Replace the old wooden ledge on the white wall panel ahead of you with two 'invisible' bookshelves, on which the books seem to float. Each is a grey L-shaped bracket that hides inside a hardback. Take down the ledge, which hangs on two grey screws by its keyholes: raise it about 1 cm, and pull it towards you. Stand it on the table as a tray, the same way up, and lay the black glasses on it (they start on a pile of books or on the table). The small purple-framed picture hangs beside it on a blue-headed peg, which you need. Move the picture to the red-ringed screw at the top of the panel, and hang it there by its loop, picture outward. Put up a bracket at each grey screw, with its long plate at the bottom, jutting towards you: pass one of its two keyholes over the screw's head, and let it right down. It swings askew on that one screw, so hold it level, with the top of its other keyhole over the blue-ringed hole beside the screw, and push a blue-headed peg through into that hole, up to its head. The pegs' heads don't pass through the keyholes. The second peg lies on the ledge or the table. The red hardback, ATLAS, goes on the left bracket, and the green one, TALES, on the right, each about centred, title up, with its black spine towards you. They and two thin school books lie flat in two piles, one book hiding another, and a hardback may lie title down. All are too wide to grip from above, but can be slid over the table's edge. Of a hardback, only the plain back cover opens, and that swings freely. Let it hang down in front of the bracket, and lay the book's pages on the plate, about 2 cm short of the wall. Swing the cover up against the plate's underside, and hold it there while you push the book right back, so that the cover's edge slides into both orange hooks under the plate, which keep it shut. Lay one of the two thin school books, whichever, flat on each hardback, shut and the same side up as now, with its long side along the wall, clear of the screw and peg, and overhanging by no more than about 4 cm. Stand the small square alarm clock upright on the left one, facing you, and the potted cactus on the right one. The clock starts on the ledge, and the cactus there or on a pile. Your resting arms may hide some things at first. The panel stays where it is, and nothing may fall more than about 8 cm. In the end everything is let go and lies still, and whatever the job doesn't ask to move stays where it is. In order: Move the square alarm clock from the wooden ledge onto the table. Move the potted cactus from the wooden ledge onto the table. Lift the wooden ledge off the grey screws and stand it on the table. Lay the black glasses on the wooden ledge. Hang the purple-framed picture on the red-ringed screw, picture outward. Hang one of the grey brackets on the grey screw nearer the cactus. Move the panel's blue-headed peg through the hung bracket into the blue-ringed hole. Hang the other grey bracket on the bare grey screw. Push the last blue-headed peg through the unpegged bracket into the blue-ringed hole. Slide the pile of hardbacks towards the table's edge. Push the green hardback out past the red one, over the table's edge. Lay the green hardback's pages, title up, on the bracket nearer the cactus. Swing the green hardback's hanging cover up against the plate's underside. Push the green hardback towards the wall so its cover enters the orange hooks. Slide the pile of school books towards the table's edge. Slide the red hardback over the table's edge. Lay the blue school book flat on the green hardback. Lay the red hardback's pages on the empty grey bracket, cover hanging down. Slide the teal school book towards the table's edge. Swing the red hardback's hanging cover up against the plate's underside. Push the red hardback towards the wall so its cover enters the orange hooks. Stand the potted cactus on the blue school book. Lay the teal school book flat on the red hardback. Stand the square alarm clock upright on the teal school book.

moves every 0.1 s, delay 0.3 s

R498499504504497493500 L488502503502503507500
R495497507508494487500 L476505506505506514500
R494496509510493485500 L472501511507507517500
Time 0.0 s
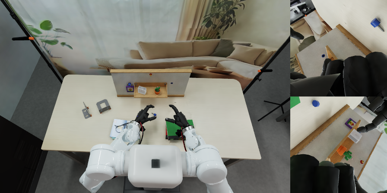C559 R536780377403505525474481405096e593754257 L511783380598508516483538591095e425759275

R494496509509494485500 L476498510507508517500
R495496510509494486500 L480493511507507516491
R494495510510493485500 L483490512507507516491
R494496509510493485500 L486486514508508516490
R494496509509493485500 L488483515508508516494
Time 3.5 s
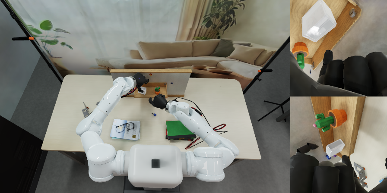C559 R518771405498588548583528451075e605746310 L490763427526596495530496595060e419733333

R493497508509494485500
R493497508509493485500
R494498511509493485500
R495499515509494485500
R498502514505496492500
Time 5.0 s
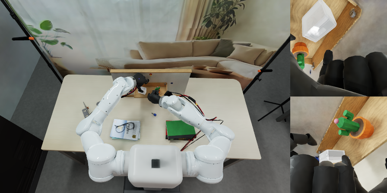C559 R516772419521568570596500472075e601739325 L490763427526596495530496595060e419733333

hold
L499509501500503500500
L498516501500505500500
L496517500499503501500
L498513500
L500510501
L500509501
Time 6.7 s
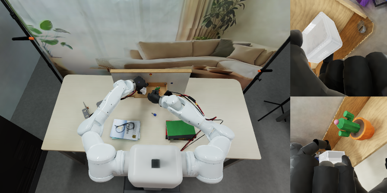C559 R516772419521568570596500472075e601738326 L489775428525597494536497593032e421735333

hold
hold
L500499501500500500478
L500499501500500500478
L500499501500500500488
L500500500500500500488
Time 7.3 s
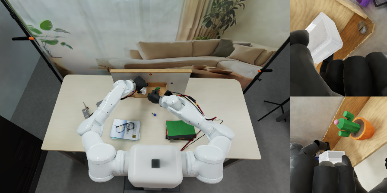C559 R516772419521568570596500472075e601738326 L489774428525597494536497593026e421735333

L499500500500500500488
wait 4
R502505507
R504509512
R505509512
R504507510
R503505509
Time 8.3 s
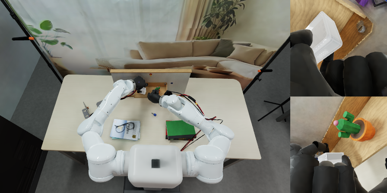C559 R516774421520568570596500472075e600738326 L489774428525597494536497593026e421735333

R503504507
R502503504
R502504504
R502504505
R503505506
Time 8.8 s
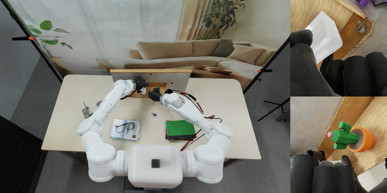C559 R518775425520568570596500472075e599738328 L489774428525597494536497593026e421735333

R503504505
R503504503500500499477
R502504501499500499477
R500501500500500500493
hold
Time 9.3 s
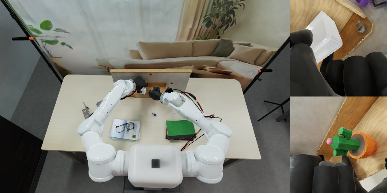C559 R518777428521568571596500472059e598737329 L489774428525597494536497593026e421735333

hold
hold
hold
R500500499499500500479
R500500499500500500479
R500499500500500500494
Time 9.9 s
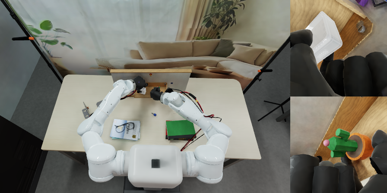C559 R518777428520568571596500472050e598737329 L489774428525597494536497593026e421735333

R501500500500501500495
R501500500500501500495
R500500500500500500505
hold
hold
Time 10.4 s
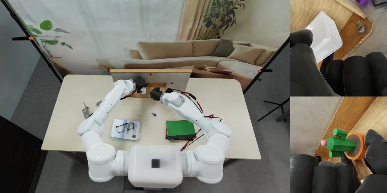C559 R518777428521568570596500472039e599737328 L489774428525597494536497593026e420734332

hold
R503485497 L500486496500499499490
R505472494 L499471492
R517474493504502501500 L498471492499494497490
R528486491507504501500 L496480492498490495490
R535497488506505500500 L495487489497490495490
R519499492503503500500 L497492493498494497490
R520502493501503500500 L497492494498494497490
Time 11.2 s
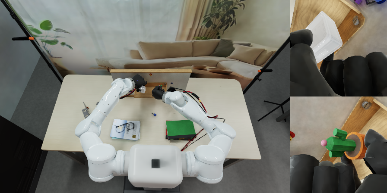C559 R525769425523565573595502469039e604736325 L487765425530595493528498596026e417734331

R527503491501504501500 L494492492497490495490
R536505490501505501500 L493490491497489495490
R521503493 L497494493498494497490
R520509495500503500500 L496494493498494497490
R525515495499504502500 L492493491497490495490
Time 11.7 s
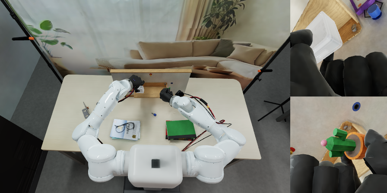C559 R539769421527562574592504462039e613734316 L484761421538592494511502599026e414736326

R532521495498505502500 L491491490497489495490
R520513497498503501500 L496495493498494497490
R520514497499503501500 L494495493498494497490
R525517497500504502500 L489494491497490496490
R533524496499506501500 L487492489497489496490
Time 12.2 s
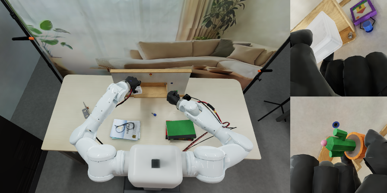C559 R551775419530564571590506456039e618733309 L481758417545589496498506600026e411737322

R520515497500504501500 L494495492498494497490
R520514497500504501500 L490497492498494497490
R526517497500505501500 L483497489497490496490
R534522496500506500500 L479496487497488496490
R521514497500503500500 L489497491498493498490
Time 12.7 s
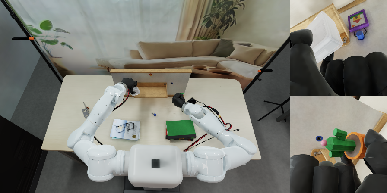C559 R561782418533564570586510451038e621732305 L476755413552586499483512598026e408738317

R521514496499504500500 L483500490499494498490
R526515496500506500500 L473502487498492497490
R533520495499507500500 L467503485498490498490
R521513497499504500500 L481501491499494499490
R521513497498504499500 L482504492499497499490
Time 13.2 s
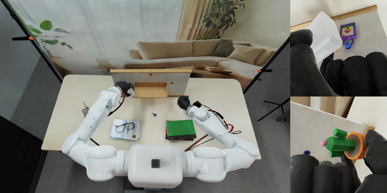C559 R574790416539564567582510443038e622731301 L465755407556583504468517593026e402737309

R526515496497506499500 L474508490499497499490
R532519495496507498500 L466510488499496500490
R521512497498504499500 L479506491
R520513497497505499500 L480508492
R524517496495506498500 L474511491501501501490
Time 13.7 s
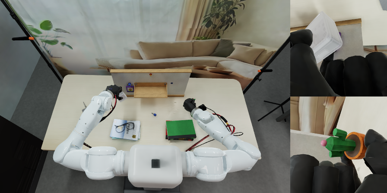C559 R587797414545566560576507435038e623731299 L451758402557582507461520590026e396734298

R527521495495507497500 L467515490
R517514497497505498500 L477510493
R506514498 L478512493500502501490
R502516499 L474516491501506502490
R501520498 L467521489501505503490
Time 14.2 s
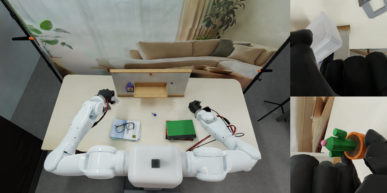C559 R598804413553568551569500428038e622732299 L439763398556582508461519590026e391729288

R501514498 L478514493
R499507498 L481516491500504502490
R499502499 L480521487502509503490
R499502499 L474527485502510505490
R499502499 L483517491501505503490
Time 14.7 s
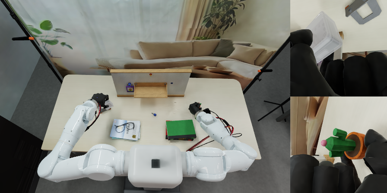C559 R599810413553568551569500428038e621735299 L429770393554584504470514594026e389724281

R499502499 L485517490501504504490
R499502499 L485523486503508507490
L481530482502509507490
L488518489501505504490
L486518490501503505490
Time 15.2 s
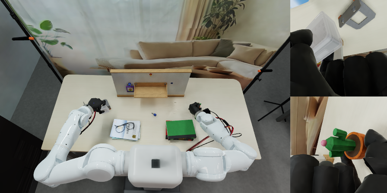C559 R599810413553568551569500428038e621735299 L420780387547588501484508598026e388722276

L484522488504506507490
L480529483503506508490
L487520487501504505490
L489520488500503505490
L487522489502504506490
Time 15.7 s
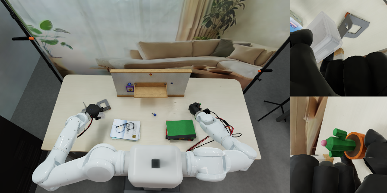C559 R599810413553568551569500428038e620735299 L412791381536593502495500600026e388721273

L487523488501503505490
L489519490500502504490
L492514493501502504490
L495513495
L498512497
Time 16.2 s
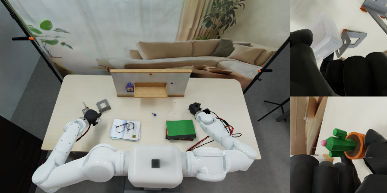C559 R599810413553568551569500428038e620735299 L406800376528596502502497600026e388721271

L499511499
L499508501
L499508500
L499508500
L499509500
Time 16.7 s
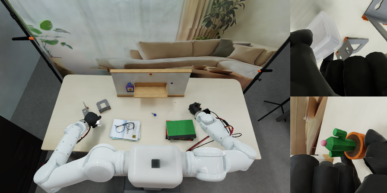C559 R599810413553568551569500428038e620735299 L405806375526596502503497600026e389723272

L499506500
L500502500
hold
hold
hold
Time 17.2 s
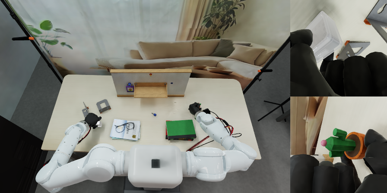C559 R599810413553568551569500428038e620735299 L405808375526597502503497600026e390725272

L498505500498500500490
L497510500496500499490
L497508500497500499490
L499505500
L500505500
L498504500499500500514
L495502500
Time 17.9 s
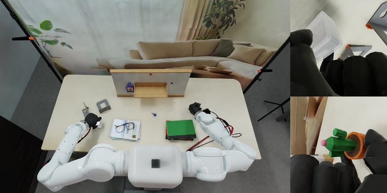C559 R599810413553568551569500428038e620735299 L404811375527596499503500600026e390726274

L493500501500500500508
L494500501
L494501501500500500517
L494501500500500500516
L496501500500500500507
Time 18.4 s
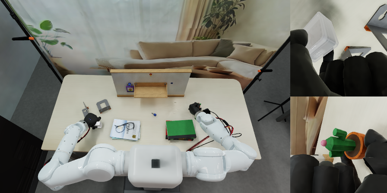C559 R599810413553568551569500428038e620735299 L402811375527596499503500600034e390727275

hold
hold
hold
hold
hold
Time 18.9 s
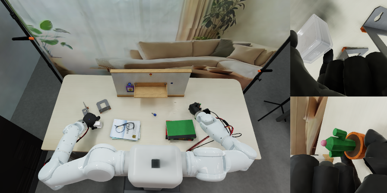C559 R599810413553568551569500428038e620735299 L401811376527596499503500600049e390727275

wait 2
R500505500501500502500
R501510501503500503500
R502509500
R501506499
R500504500
R500501501500500501514
R502497502500500501505
R503494503500500500508
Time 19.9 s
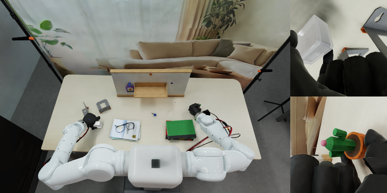C559 R599814413551568553569504428038e619737299 L401811376527596499503500600049e390727275

R504492503500501500510
R502491504501501500514
R503491504501500500512
R502494503501500500506
R502495503
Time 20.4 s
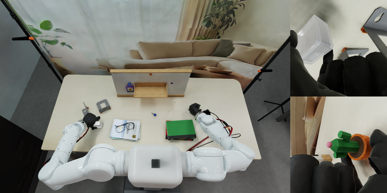C559 R599813413551568552569504428052e619736299 L401811376527596499503500600049e390727275

R501497502
R500497502
R501497502
R501497502
R500498501
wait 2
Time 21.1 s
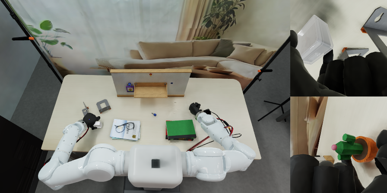C559 R600811414551568553569504428057e620736299 L401811376527596499503500600049e390726275

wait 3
R491494492 L500485498
R482489483 L500470497
R484494485 L500475500
R481493489498498501500 L510480506502504502500
R477487490498497502500 L518478510503507504500
R479488492499497502500 L517479512504506503500
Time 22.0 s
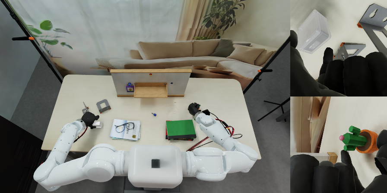C559 R595808410551568553569505428057e622734297 L401804375528596499503500600049e388721274

R479488500498496503500 L520486513504508503500
R474485507496494505500 L525488517505510504500
R472479512497493506500 L529486520507511504500
R471478512497494506488 L530487519507511504494
R471479511497494505488 L531487519506511504494
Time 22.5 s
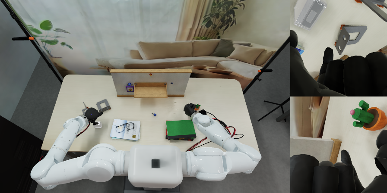C559 R584802408544573552573505432057e623732297 L410796381521598502517494598049e387719277

R471479512498493505495 L530486520506511504500
R471480511497493506491 L530486520506511504495
R471480511497493506491 L530486520506511504495
R472479512497494506500 L530487519506511503500
R472480512497494505492 L529487519506511503495
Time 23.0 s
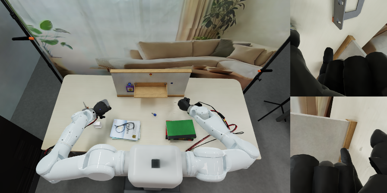C559 R570792413530580552580508441042e621732303 L424790391514599510537486592043e389724283

R472480512497493505491 L528487520506511504495
R472481512497494506500 L527486520506510504500
R473481512497494506496 L528486520506510504495
R472480511496493506495 L528487520506511504495
R473481511497494505500 L528487520506510504500
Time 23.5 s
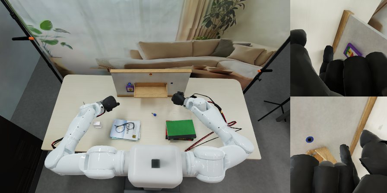C559 R555782419516586549586513450030e617733311 L439783401509598518556480581036e393731293

R472482512497494505500 L527488520506510504496
R471483511496493506500 L528487519506511504500
R472482512496493505500 L526488519506510504500
R483499509498496503500 L527487519506510504500
R492514508 L527488519506511504500
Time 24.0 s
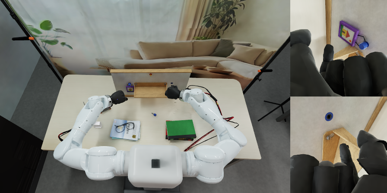C559 R541772424501590544590519460025e611734320 L453777411505596527572478566027e398734305

R497524505 L527487520506511504500
R496514502 L525489519505510505500
R498505500 L524490517505509504500
R499502500 L520492515504507503500
R499502499 L515494513503506502500
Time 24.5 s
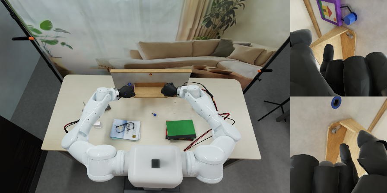C559 R536775428497590543590521463025e606734325 L468771420504593537585478547027e405734318

R499502499 L509495508502504501500e503492511
L503503506
L501509505501501501500
L502510504
L502507503
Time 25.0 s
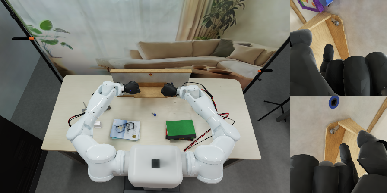C559 R536775428497590543590521463025e606734325 L475769426505591541590479538027e409731326

L501506503501500500500
L501506503
L502506503501501501500
L502505503
L501502502
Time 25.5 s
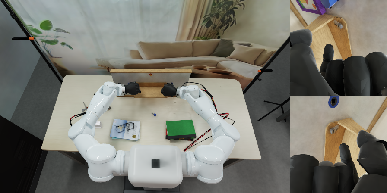C559 R536775428497590543590521463025e606734325 L475773427504591541590479537027e411731327

hold
hold
hold
R499509502499499500500 L499508503
R499517503 L498516505
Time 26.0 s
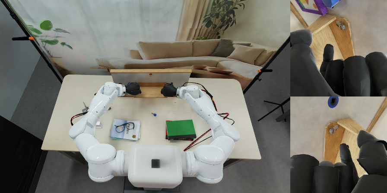C559 R536775428497590543590521463025e605734325 L476775428504591542591480536027e412732328

R500512502 L498514502
R501508502 L499510502
R500510503 L500510502
R500513503 L500512502
R500511502 L500511502
R501507502 L500508501
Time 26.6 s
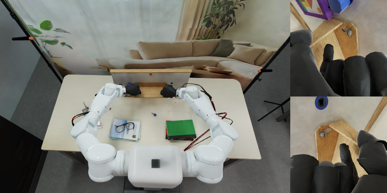C559 R536782429496591542591521463025e604735326 L476780430504591542591479536027e414733329

R501503501500499500488 L500504500500500500487
R501503500500499500488 L500501500500500500487
R503502500
R502501500
R502501500
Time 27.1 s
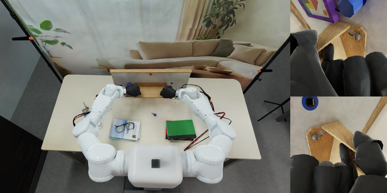C559 R535785429495591542591522465013e602736327 L476783430504591542591479536013e415733330

R502501500
R502501500500501499488 L500501500500500500488
R502501500500501499488 L500501500500500500488
hold
hold
hold
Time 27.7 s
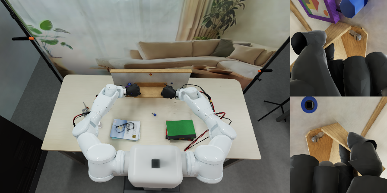C559 R536785429496591542591521464005e602736327 L475784430504591542591480536004e415733330

R500500501
L500499501
R500498501 L500497501
R500495501 L500494501
R500492501 L500491501
R500490501 L500489501
R500492502 L500491502
R500495502 L500494502
R499496502 L500496502
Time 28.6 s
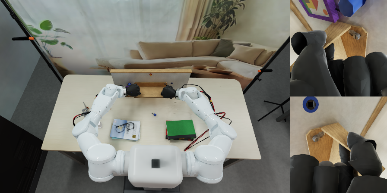C559 R536784429496591541591520464005e603735327 L475782430504591542591480536004e415733330

R499496502 L500496502
R499496502 L499496502
R499497502 L499497501
R499497502 L500497501
R499497501 L500497501
R500498501
R500498501
hold
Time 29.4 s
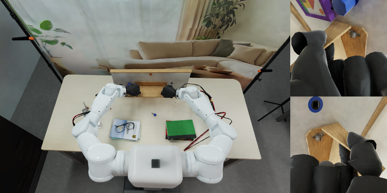C559 R536783429496591542591520464005e603735327 L476781430504591542591480536004e415733330

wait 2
R500499500 L500500500
R500499499 L499501500
R499499499 L499501499
R499500498 L499501499
R499501498 L499502498
R500502498 L500503498
R500502498 L500504498
R500502498 L500504498
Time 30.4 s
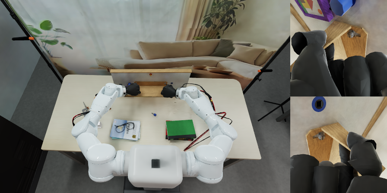C559 R536782429496590542591521464005e603735327 L475780430504590543591479536004e414732330

R500502498 L500504498
R500502498 L500504498
R500502499 L500503498
L500502499
L500502499
hold
